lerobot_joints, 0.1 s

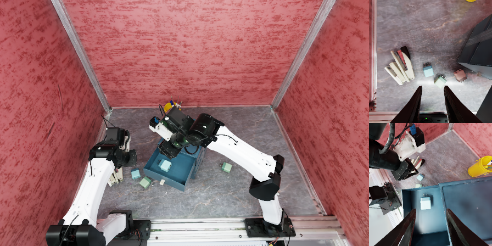R joints 62 116 136 -74 1 4, 235 124 297, 30 49 -81, 85 -53 -1, 53. L joints 0 63 57 -59 2 -4, 248 299 167, 40 -3 -91, 5 -100 5, 38. Camera -141 57 880, 65 -1 -76, -2 -100 0
{"right_j1.pos": 61.5, "right_j2.pos": 116.4, "right_j3.pos": 136.0, "right_j4.pos": -73.8, "right_j5.pos": 1.0, "right_j6.pos": 3.6, "right_grip.pos": 60, "left_j1.pos": 0.1, "left_j2.pos": 63.0, "left_j3.pos": 56.6, "left_j4.pos": -59.4, "left_j5.pos": 1.7, "left_j6.pos": -4.1, "left_grip.pos": 43}

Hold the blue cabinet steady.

{"right_j1.pos": 56.3, "right_j2.pos": 110.9, "right_j3.pos": 129.3, "right_j4.pos": -71.1, "right_j5.pos": 0.6, "right_j6.pos": 2.9, "right_grip.pos": 61, "left_j1.pos": 0.1, "left_j2.pos": 64.7, "left_j3.pos": 54.2, "left_j4.pos": -60.1, "left_j5.pos": -1.9, "left_j6.pos": -15.0, "left_grip.pos": 72}
